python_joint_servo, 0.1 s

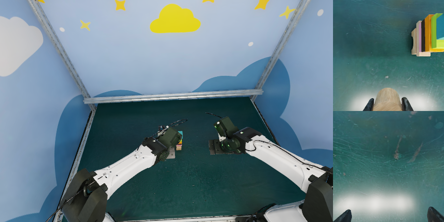R joints 25 86 61 -47 8 24, 306 -194 122, 34 -1 -94, -2 -100 0, 92. L joints -44 94 69 -42 -17 -40, 308 79 128, 47 -4 -88, -1 -100 5, 28. Camera -45 65 832, 65 -1 -76, -5 -100 -3
right.servo_j([0.439, 1.496, 1.073, -0.828, 0.141, 0.413])
right.gripper.move(0.092)
left.servo_j([-0.768, 1.642, 1.198, -0.726, -0.295, -0.703])
left.gripper.move(0.028)

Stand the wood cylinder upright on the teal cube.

left.servo_j([-0.764, 1.815, 1.536, -0.921, -0.291, -0.691])
left.gripper.move(0.000)
